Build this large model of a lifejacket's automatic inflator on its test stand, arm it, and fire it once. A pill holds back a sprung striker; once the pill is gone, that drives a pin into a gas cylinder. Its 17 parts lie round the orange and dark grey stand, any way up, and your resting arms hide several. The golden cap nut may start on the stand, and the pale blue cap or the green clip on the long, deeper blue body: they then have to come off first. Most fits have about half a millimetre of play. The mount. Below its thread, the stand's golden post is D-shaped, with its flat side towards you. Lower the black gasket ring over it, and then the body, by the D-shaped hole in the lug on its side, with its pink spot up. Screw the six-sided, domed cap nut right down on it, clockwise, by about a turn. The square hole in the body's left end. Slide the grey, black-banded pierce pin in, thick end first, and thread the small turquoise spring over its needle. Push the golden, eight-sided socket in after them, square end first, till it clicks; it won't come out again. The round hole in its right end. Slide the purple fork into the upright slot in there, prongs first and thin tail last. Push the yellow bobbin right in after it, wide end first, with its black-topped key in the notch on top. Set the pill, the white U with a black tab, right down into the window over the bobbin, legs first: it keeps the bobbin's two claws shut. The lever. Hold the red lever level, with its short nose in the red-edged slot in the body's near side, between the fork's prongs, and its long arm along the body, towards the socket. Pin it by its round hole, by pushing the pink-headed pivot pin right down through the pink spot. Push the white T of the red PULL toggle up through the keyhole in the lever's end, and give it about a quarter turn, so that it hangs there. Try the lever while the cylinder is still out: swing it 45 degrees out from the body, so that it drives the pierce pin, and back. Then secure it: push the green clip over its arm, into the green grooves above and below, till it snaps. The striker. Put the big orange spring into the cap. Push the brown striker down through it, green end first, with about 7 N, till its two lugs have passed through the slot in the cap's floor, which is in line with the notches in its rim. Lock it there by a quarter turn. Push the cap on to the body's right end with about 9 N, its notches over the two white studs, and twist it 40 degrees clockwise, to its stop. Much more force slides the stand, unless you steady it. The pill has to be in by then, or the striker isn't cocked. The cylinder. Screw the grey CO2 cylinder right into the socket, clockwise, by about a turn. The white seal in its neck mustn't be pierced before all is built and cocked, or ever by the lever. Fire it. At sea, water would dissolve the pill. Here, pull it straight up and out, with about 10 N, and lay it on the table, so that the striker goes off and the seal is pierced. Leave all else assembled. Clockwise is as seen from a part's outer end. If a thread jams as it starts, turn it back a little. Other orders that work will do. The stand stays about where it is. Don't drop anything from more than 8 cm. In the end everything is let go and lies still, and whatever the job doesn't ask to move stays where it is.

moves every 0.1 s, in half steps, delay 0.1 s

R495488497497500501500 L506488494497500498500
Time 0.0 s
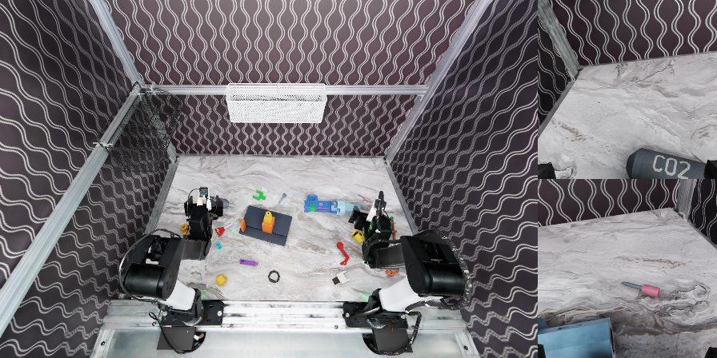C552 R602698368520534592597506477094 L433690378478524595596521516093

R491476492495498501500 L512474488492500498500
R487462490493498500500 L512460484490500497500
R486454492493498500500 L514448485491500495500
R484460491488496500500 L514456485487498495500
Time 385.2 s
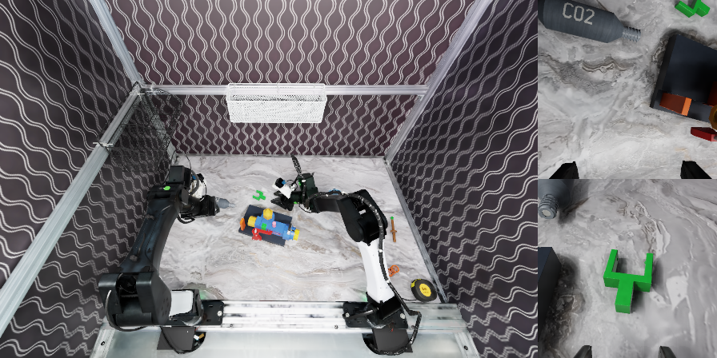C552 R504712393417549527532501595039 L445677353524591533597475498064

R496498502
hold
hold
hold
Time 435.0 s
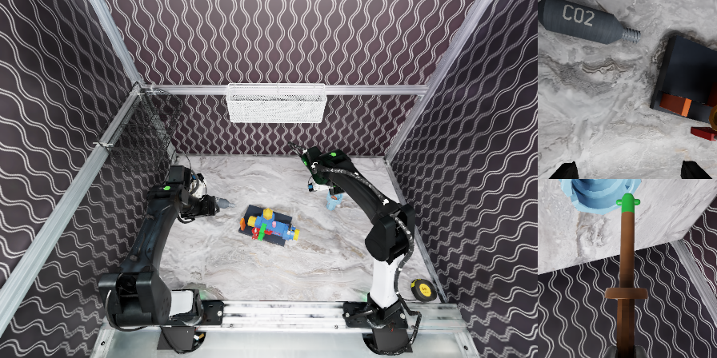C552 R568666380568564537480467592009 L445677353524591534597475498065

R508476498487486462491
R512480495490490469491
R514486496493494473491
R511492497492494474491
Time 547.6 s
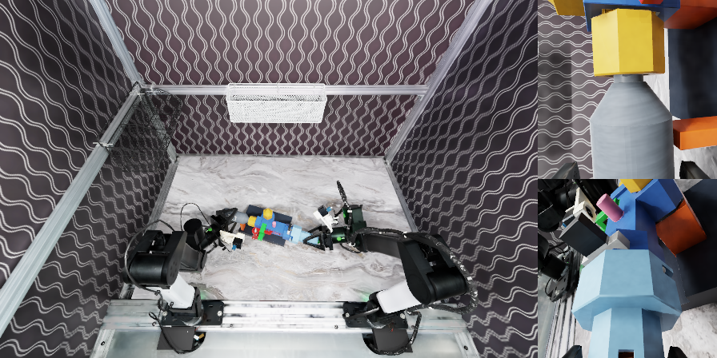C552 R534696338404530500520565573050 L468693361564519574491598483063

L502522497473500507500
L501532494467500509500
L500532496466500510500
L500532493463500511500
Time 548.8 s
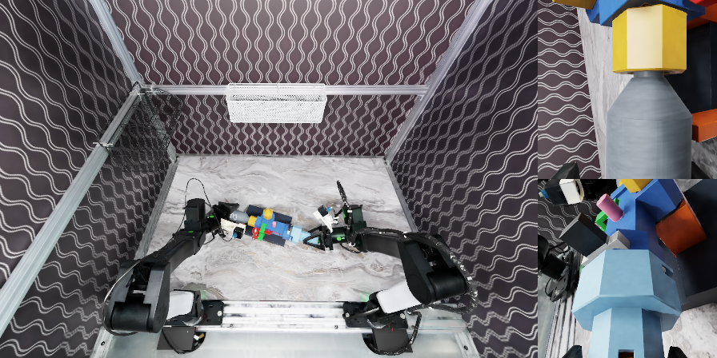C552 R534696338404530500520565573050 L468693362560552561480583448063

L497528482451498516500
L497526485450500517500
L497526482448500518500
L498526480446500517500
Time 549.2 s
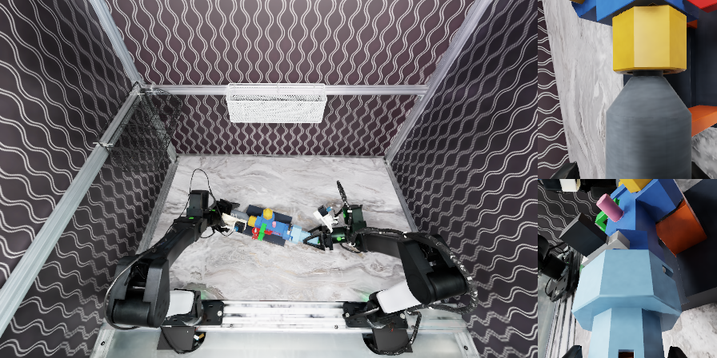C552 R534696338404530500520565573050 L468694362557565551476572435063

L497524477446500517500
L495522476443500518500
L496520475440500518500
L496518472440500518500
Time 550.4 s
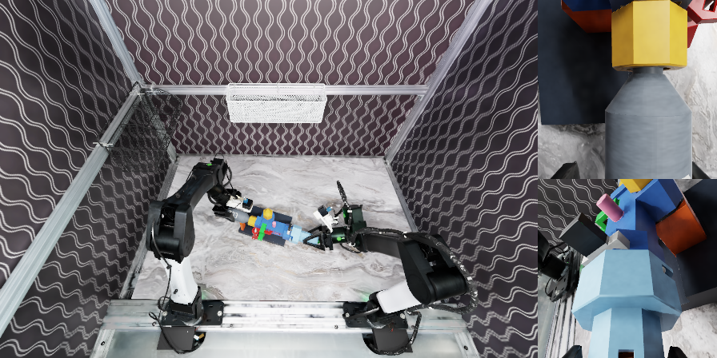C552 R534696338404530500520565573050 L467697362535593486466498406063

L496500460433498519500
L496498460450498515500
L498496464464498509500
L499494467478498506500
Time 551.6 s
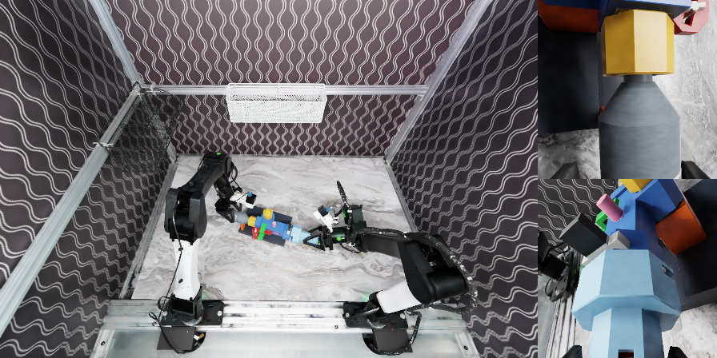C552 R534696338404530500520565573050 L467698359527589463468472409063

L497494489
L497496489
L498496492
L498496492
L498496492
L498496492
L499496490
L499496490
L499496490
L498496492
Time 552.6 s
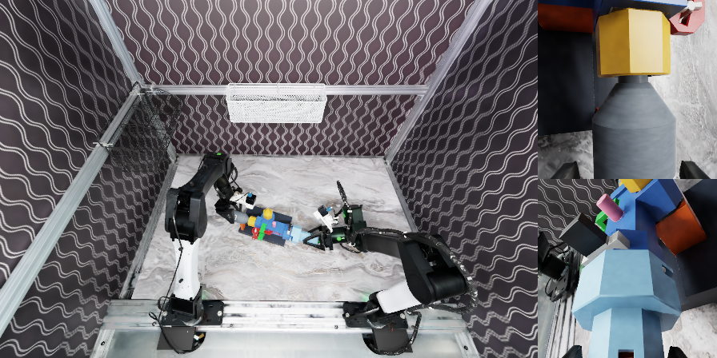C552 R534696338404530500520565573050 L467698359527588462468471410063

L500494493
L500494493
L500494493
L500494493
L497496494498500499489
L495496492498502499489
L497496494500502500460
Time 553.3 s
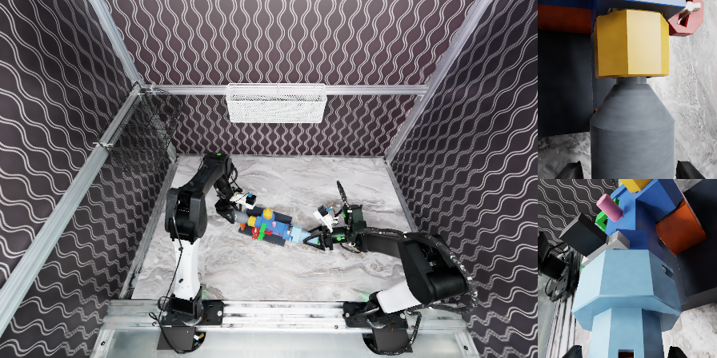C552 R534696338404530500520565573050 L467698358527588461468470410053

L498494496500502500460
L499494497502502501460
L498492499502502501460
L498492499502502501460
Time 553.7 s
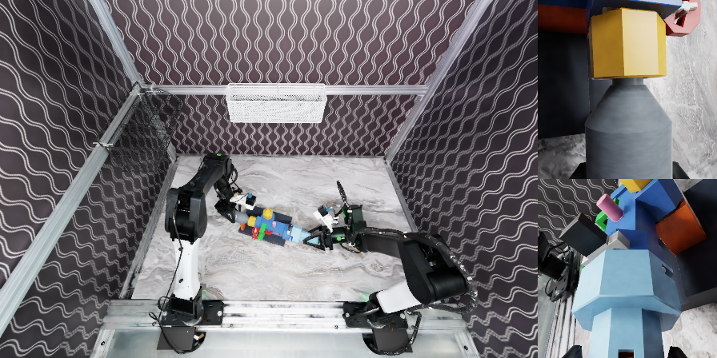C552 R534696338404530500520565573050 L467698358527588461468470410044

L497494501515500495490
L496494502528500491490
L500496504542500488490
L499496509548504486490
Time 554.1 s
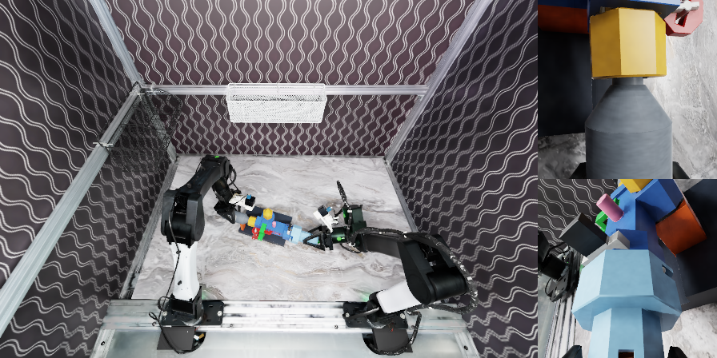C552 R534696338404530500520565573050 L467698358531590471470480407044

L500496512550508485490
L502496513549508484490
L502496513551510484490
L502494513551510484490
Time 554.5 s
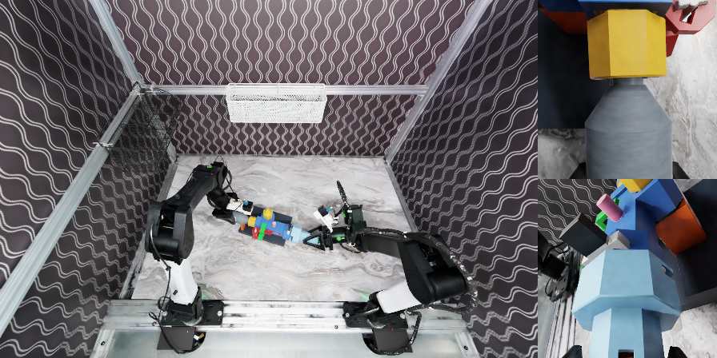C552 R534696338404530500520565573050 L467698358537592492471504404044

L501494514553512485490
L501492514553512485490
L501492514553512485490
L503492515555512486490
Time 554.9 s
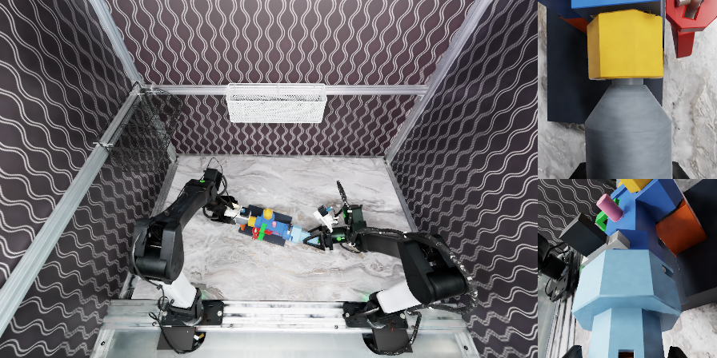C552 R534696338404530500520565573050 L467698358543589511473525407044

L503492515555512486490
L502492517555512489490
L502492517555512489490
L502492517555510489490
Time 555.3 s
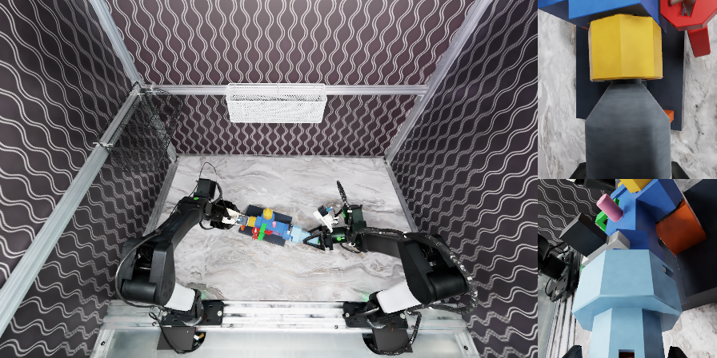C552 R534696338404530500520565573050 L468697358550580533475550417043

L502492517556510487490
L503490518558508488490
L502490520558508488490
L502490520558508488490
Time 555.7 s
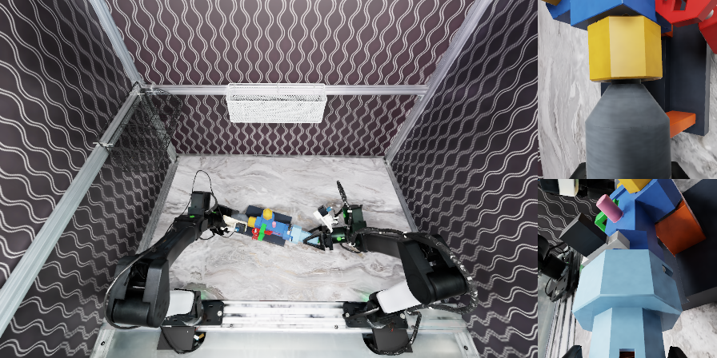C552 R534696338404530500520565573050 L468696358556566550480569431043

L502488520560508489490
L502486520562506490490
L500500500500500500490
L500500500500500500490
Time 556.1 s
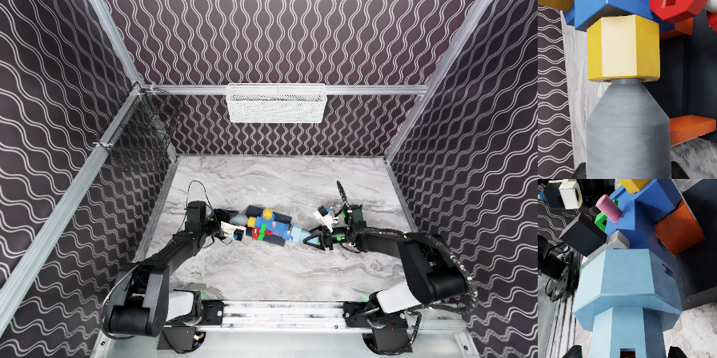C552 R534696338404530500520565573050 L468697358560553559485581443043

L501502503
L502502504507502500490
L503500506507502500490
L504500509507502500490
L504500509507502500490
L503500511508502498490
L506500513507502500490
L510500515507502500490
L507500516511502497490
L502498517514500496490
L502498517516500496490
L503500515519500495490
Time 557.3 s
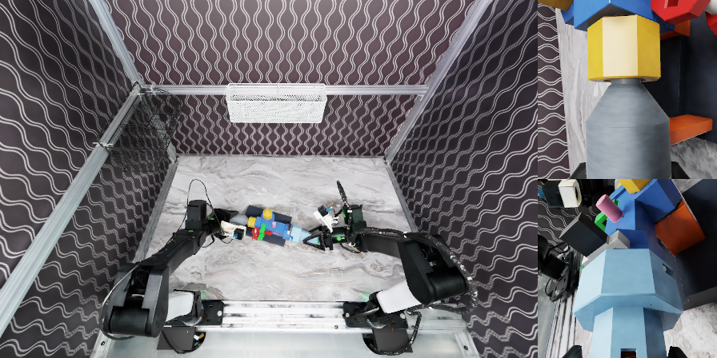C552 R534696338404530500520565573050 L468697358559556558485578440044

L504500516522500494490
L500500500500500500490
L500500500500500500490
L502498504
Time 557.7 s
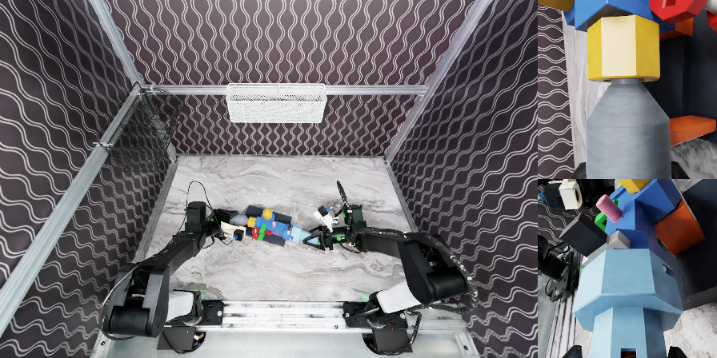C552 R534696338404530500520565573050 L468697358560555558485579441044

L503498506
L505498508
L506498510
L505498512
L506498513
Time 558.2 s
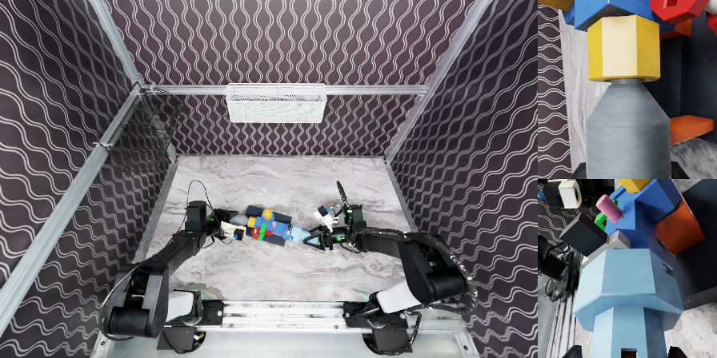C552 R534696338404530500520565573050 L468697358559556558485579440044

L507498516505500499490
L508498518505500499490
L509498517507502500490
L508498518508502498490
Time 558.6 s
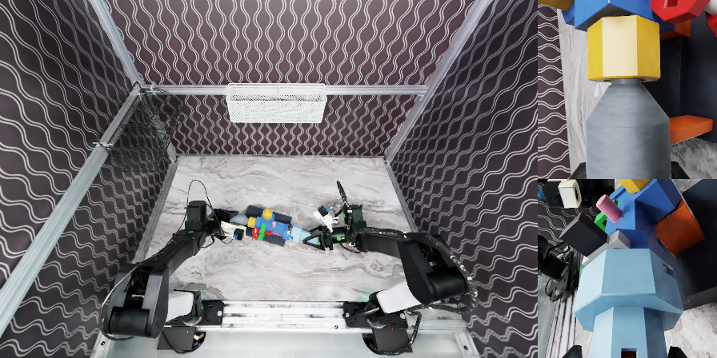C552 R534696338404530500520565573050 L468697358559556558485578439044

L508496518508500498490
L508496518508500498490
R509498501 L508498518508502498521
R519496499 L508496518508500498521
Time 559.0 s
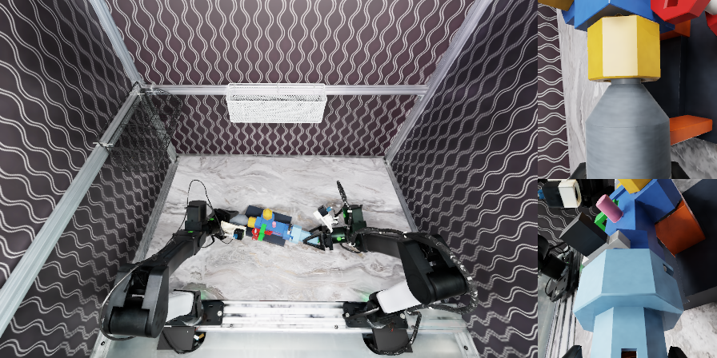C552 R534696338405530500520565573050 L468697358559556558485578439044

R527492497 L494486506508500498519
R532484500 L480462502514500499500
R526472504504496500500 L472446488514500499500
R516466505505492496500 L469432477515500497500
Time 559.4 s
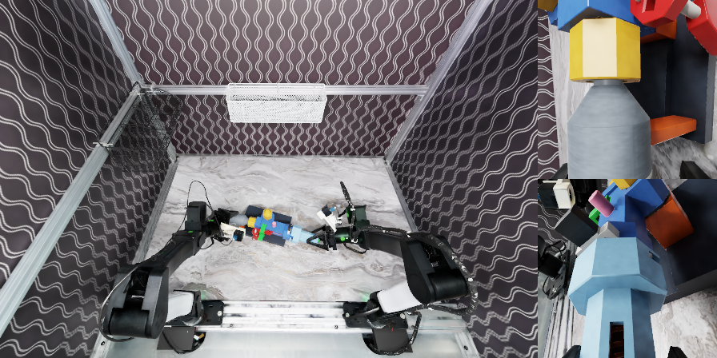C552 R539695339405532501523565573050 L466697355559559555484575436063

R504464505505488487500 L474424473515500497500
R498464503503486479500 L480420474517502498500
R491468507503486467500 L485412482522504499500
R487472506504486458500 L485402489524502498500
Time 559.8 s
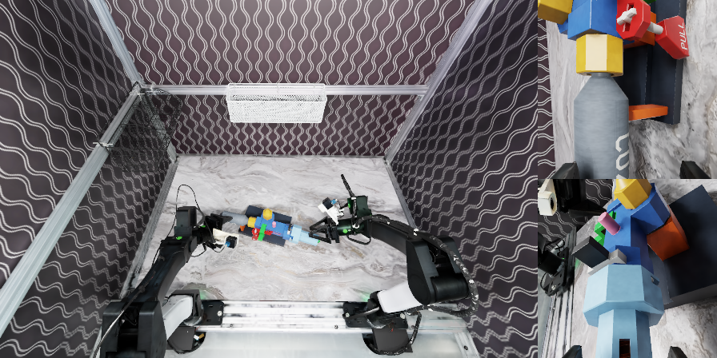C552 R538688344407538499523559577050 L462692345559561552485572432064

R484476504503486451495 L487400499526502499500
R486482504502488445495 L489406503528502500500
R490490501501488443494 L491426516528502500500
R492498502499490442500 L494442526528502500500
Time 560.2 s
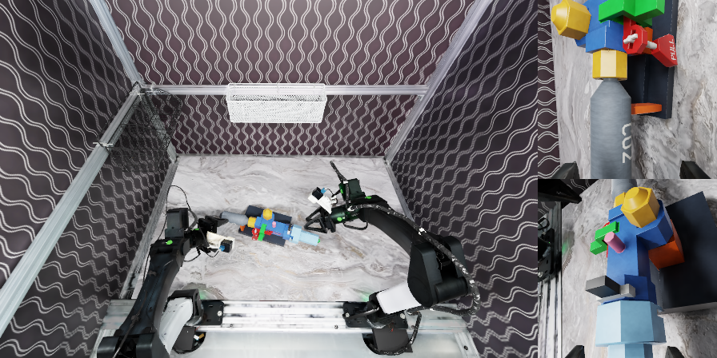C552 R533679347418557495527546584046 L461684339560561552485572432064

R494504499498490441500 L495448536530502501500
R495504497499490439500 L495444544532502500500
R495504492500490440500 L493442547534500501500
R496502491501490438500 L494442550536500502500
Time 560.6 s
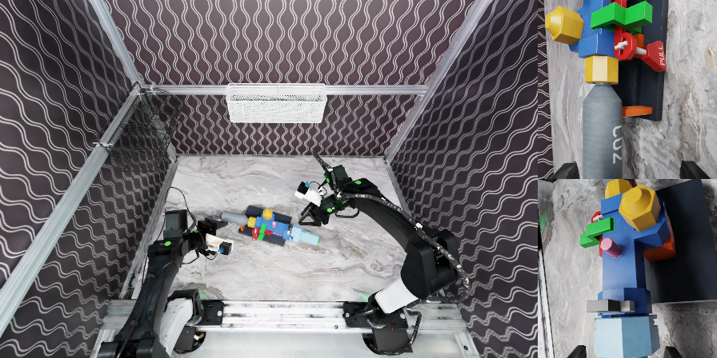C552 R527675349435575493531535588045 L461684338560562550485570430064

R500506488503490439500 L495446548534500501500
R500506488504492438500 L496456542531500502500
R504508486504492438500 L496464535527500502500
R502506485504492438500 L496472530522500502500
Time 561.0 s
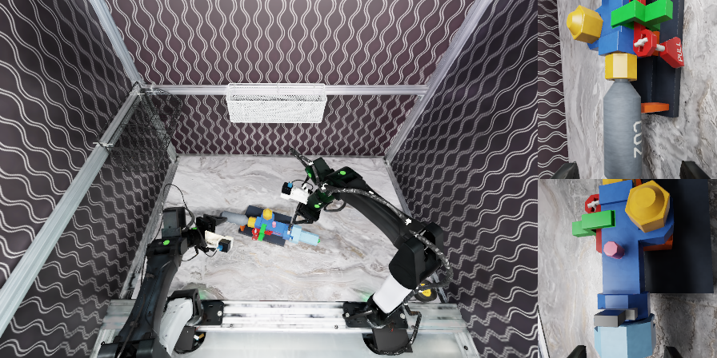C552 R522672348456590494530521593045 L461681340560559554485575435064

R506506482503494439500 L497476524518500501500
R508508482503496444500 L499482518513500501500
R516510481502500450500 L499488513509500501500
R519512483502500457500 L499494506
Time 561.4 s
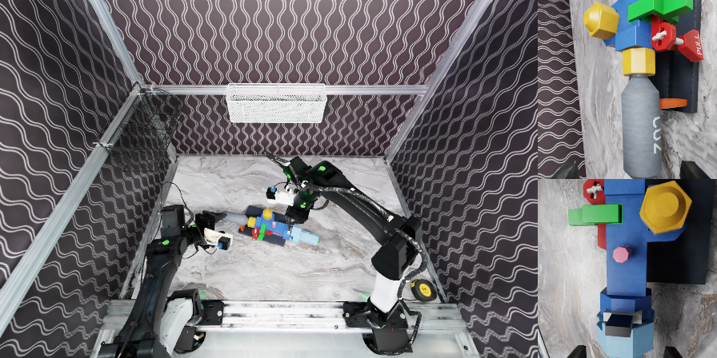C552 R517671346477597496527510596045 L460678343560555558485579441064

R518512485502502462500
R514510485501500466500
R508508486503500467500
R508508486502500469500
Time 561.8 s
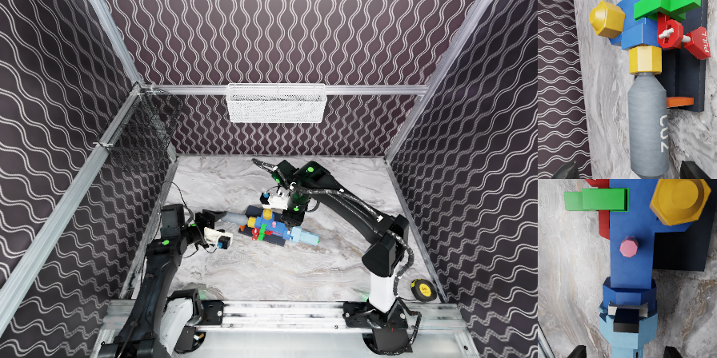C552 R516671344490599498526505596045 L460677344560554559485580442064

R512508491501502475500
R517508494499504481500
R521508496497504485500
R517506498498504487500
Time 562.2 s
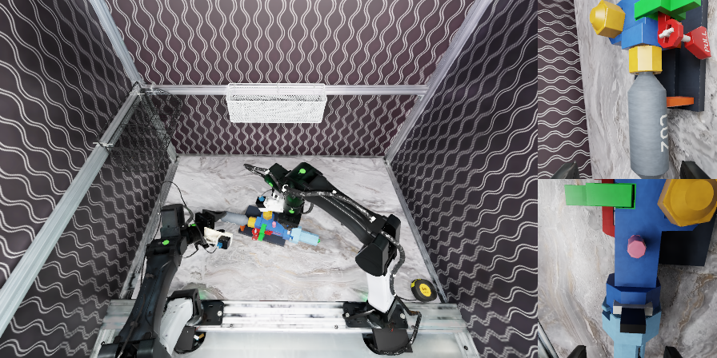C552 R515672343496600499526502597045 L460677344560554559485580442064

R515506497499504490500
R513506498499502490500
R510506499498502492500
R507506500500502493500
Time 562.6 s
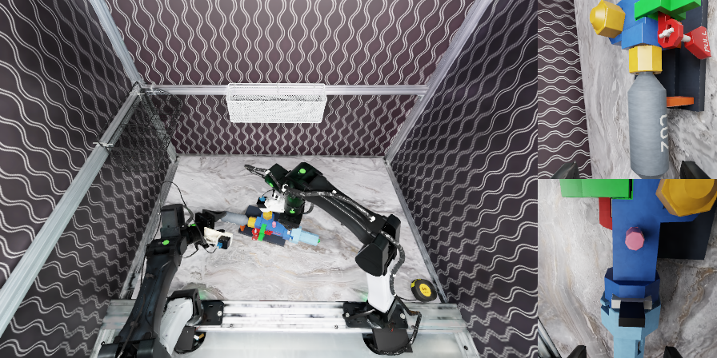C552 R517672343499600499527501596045 L460677344560554559485580442064

R504504500
hold
hold
hold
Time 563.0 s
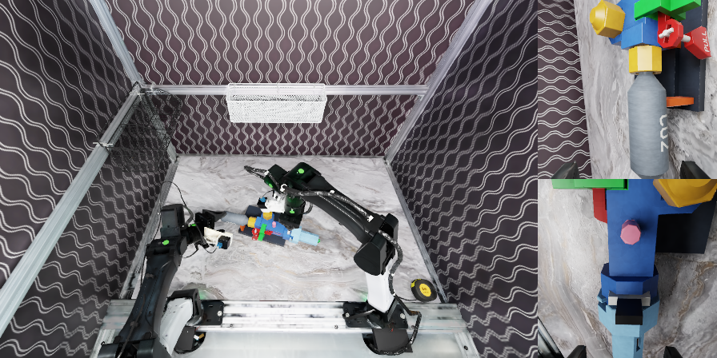C552 R518672343501600499528501596045 L460678344560554559485580442064

hold
L507514488488490497500
L511528477475480495500
L513540473465468493500
L512558472458458492500
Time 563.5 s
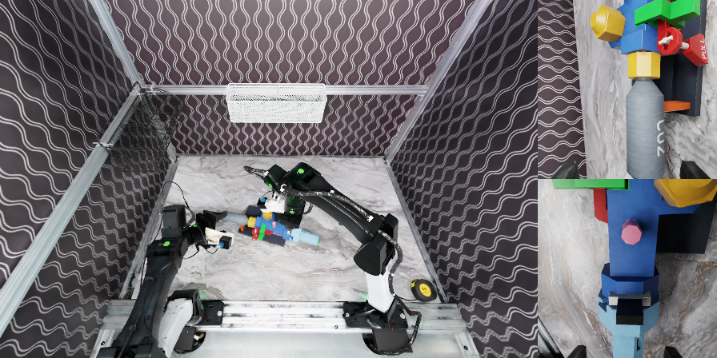C552 R517672343501600499527501596045 L462677342560555558488578438064

L507570476455450490500
L504572481457444491500
L504564489464440490500
L505556496469436489500
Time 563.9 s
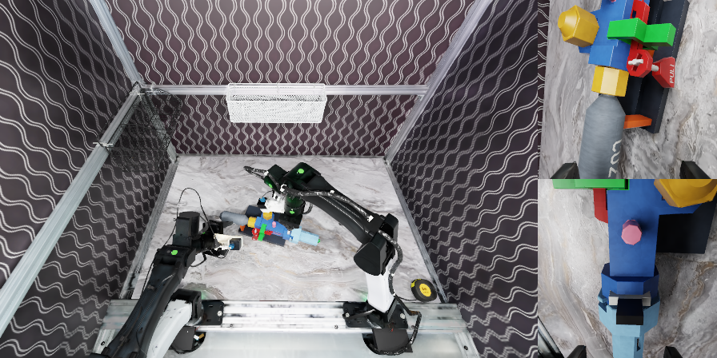C552 R517672343501600499527501596045 L468687336553566554504561421064

L505550503475432488500
L504544509481428484500
L505540515487426483495
L507538520493426480495
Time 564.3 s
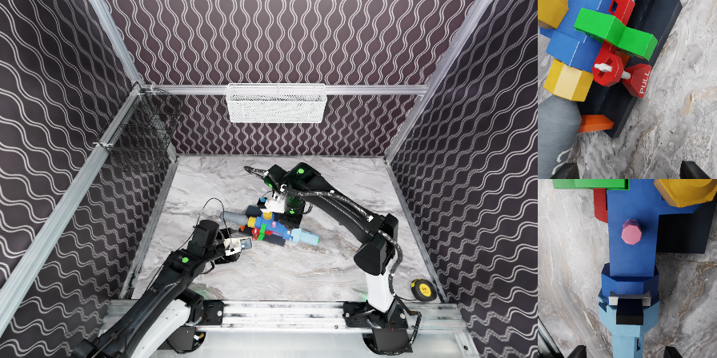C552 R517672343501600499527501596045 L472695332543572555526548416062

L509530524498426476495
L510528527502426473500
L511522529506426471500
L514516531510428467500
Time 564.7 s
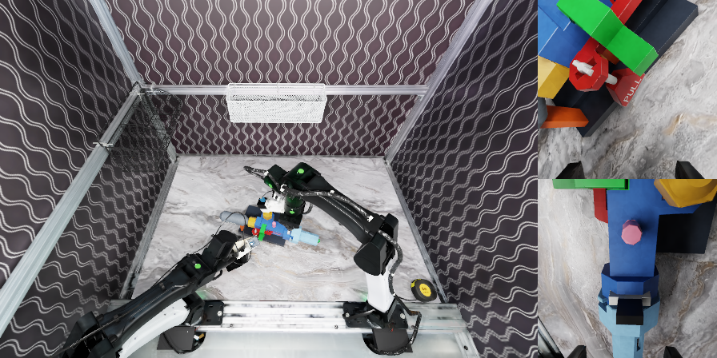C552 R517672343501600499527501596045 L477701331534573560550539423058

L515510534513430461500
L513508533516432461500
L515500534519434456500
L516498532522436455500
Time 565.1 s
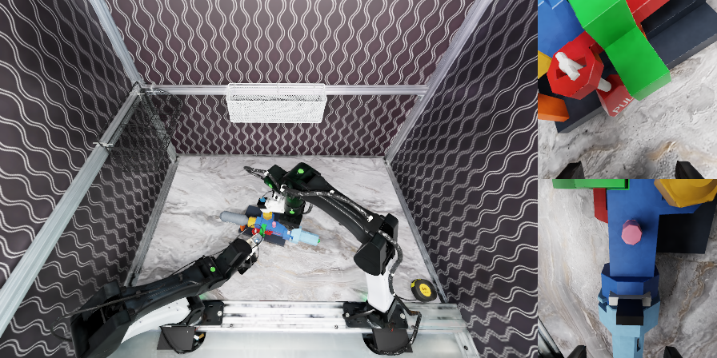C552 R517673343501600499527501596045 L481707332527570567572531439058

L513496533523440453500
L509494533523444453500
L502488529522454459500
L498484527521460464495
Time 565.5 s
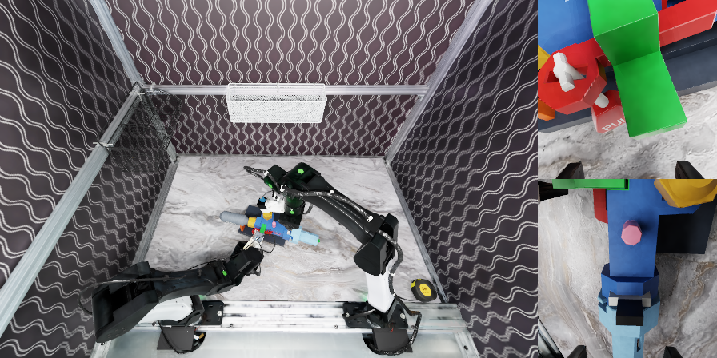C552 R517673343501600499527501596045 L485710334522563574588519457058

L499484525520466466495
L497490521519468472500
L495494520518472473500
L495492520517474475500
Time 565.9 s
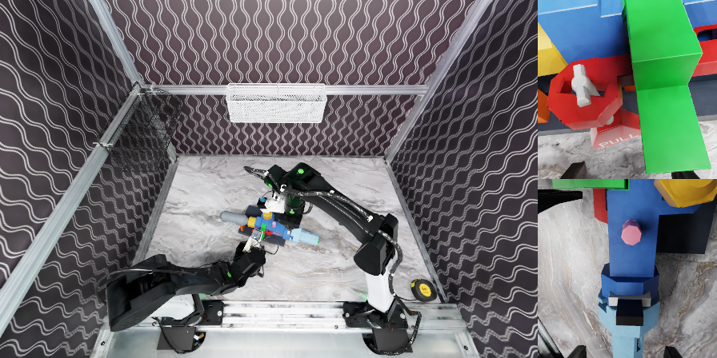C552 R517673343501600499527501596045 L487710336522557579594509467053

L492490518517476480500
L489486515515480486500
L485486510515484490500
L483488509512488495500
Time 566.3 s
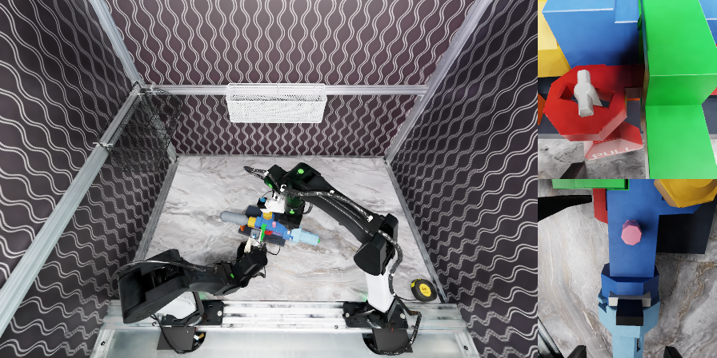C552 R517673343501600499527501596045 L489710338522553582596502473053

L481492505511488497500
L479496504509490501500
L480496502508490502500
L486496504506492501500
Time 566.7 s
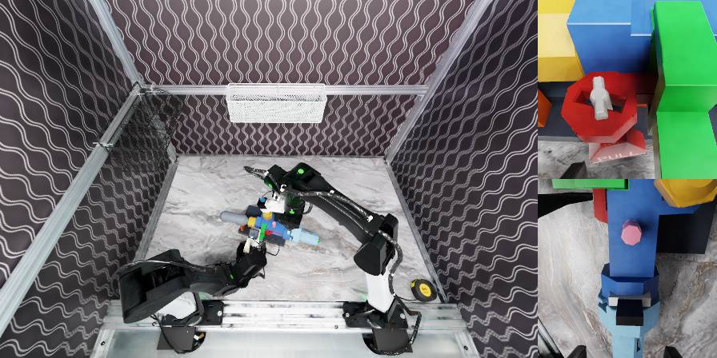C552 R517673343501600499527501596045 L488710338521551583597501475053

L492496502504496500500
L495498501
hold
hold
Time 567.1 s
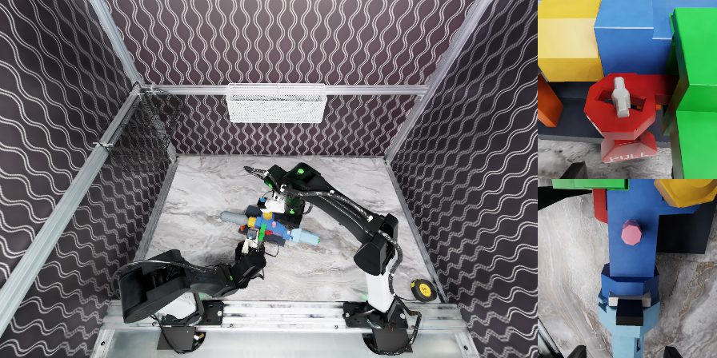C552 R517673343501600499527501596045 L486709338518549585598502478053

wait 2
L502504508
L503508515
L505508512
L508508514
